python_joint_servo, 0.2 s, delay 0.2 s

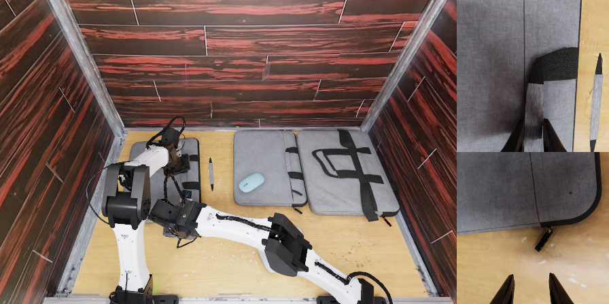R joints 71 145 131 -53 13 71, 227 226 64, 33 27 -90, -1 -96 -29, 38. L joints -6 122 88 -33 7 -15, 484 242 44, 37 -15 -92, 10 -97 20, 18. Camera -124 50 905, 63 1 -78, 1 -100 -1
right.servo_j([1.238, 2.523, 2.282, -0.931, 0.226, 1.245])
right.gripper.move(0.038)
left.servo_j([-0.098, 2.127, 1.538, -0.574, 0.114, -0.257])
left.gripper.move(0.018)

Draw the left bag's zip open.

right.servo_j([1.244, 2.532, 2.272, -0.953, 0.256, 1.267])
right.gripper.move(0.037)
left.servo_j([-0.109, 2.087, 1.490, -0.588, 0.124, -0.283])
left.gripper.move(0.000)
